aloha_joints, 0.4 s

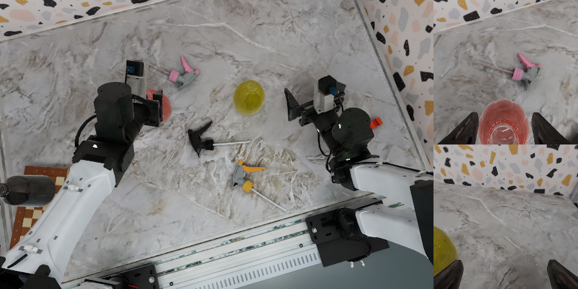R joints 1 86 11 59 -3 -5, 357 -286 96, 96 8 -27, 10 -99 6, 92. L joints -25 102 62 -1 0 0, 437 96 122, 69 -33 -64, -43 -90 0, 56. Camera 155 0 764, 17 -4 -98, -27 -96 0
[-0.433, 1.772, 1.082, -0.019, -0.003, -0.002, 0.61, 0.024, 1.506, 0.198, 1.029, -0.058, -0.087, 1.00]

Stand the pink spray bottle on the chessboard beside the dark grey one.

[-0.429, 1.773, 1.082, 0.001, -0.004, -0.010, 0.61, 0.024, 1.506, 0.198, 1.029, -0.058, -0.087, 1.00]
